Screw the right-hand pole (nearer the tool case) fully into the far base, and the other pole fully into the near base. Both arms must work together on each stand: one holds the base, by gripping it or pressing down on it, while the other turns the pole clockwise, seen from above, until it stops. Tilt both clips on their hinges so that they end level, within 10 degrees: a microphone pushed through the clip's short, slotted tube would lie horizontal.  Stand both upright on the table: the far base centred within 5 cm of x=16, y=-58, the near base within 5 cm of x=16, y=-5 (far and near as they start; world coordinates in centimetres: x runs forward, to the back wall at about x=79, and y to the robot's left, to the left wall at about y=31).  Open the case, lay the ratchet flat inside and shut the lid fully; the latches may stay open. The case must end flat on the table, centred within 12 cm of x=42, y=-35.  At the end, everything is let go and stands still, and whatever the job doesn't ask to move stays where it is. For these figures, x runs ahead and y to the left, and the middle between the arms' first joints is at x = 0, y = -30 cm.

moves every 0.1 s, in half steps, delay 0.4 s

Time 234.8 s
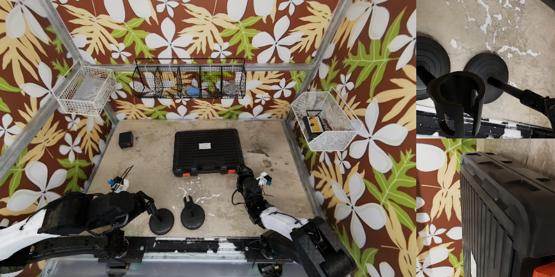C552 R535692357490531595505595470055 L442664303534585540580452536071

R483462463461454459505 L493544507495506516500
R484456460465454461500 L497538507494506509500
R480460455466452463505 L503530508497504502500
R475466452467452465500 L507524507
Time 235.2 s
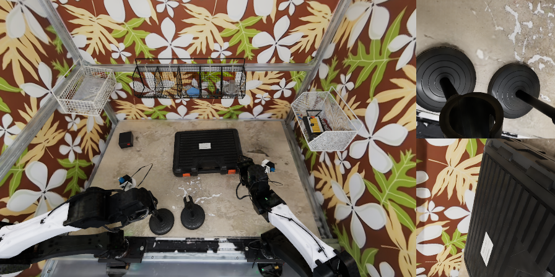C552 R533677357481540590524590465063 L442671305517592536587469537071

R465480441469452463500 L510516503
R458488434470454465500 L508508501
R446498425473454466505 L507504500
R441502422475454469505 L503504498
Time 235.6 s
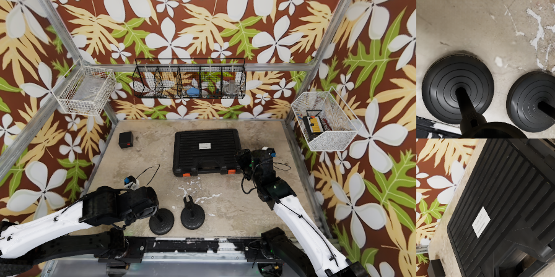C552 R530665355472554580547580462069 L441677306511593534590476537071

R444504422476456470500 L500504497
R451502425479460468500 L500504497
R451498429482462468500 L500506497
R454498430482462468500 L500504497
